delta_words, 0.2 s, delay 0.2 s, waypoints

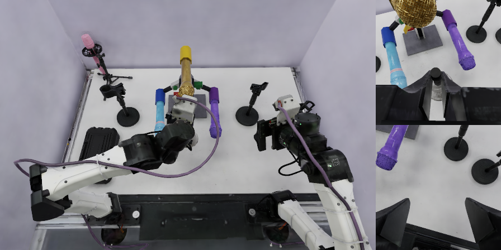R 259 667 366, -24 56 79, 96 0 29, 88. L -11 635 388, 29 35 89, 95 0 -31, 16. Camera 948, -1 86 51, 100 1 0

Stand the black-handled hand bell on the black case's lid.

R right 0 tipaway 0 open 1 L down 1 near 1 tipaway 2 cw 3 tipleft 7 close 16
